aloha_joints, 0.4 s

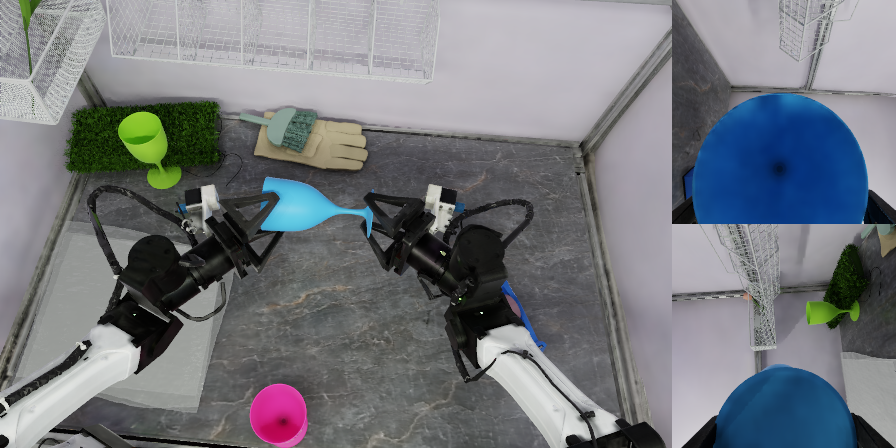R joints 21 84 45 36 -34 91, 376 -68 267, 59 81 -4, -7 -1 -100, 75. L joints -24 75 37 37 21 -90, 352 80 275, 70 -71 0, 1 0 100, 91. Camera 14 -29 913, 47 2 -88, 8 -100 2
[-0.416, 1.301, 0.644, 0.649, 0.369, -1.569, 1.00, 0.358, 1.464, 0.788, 0.623, -0.593, 1.589, 0.82]

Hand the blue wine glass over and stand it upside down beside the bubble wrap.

[-0.269, 1.109, 0.572, 0.450, 0.390, -1.395, 1.00, 0.410, 1.448, 0.841, 0.465, -0.555, 1.427, 0.71]
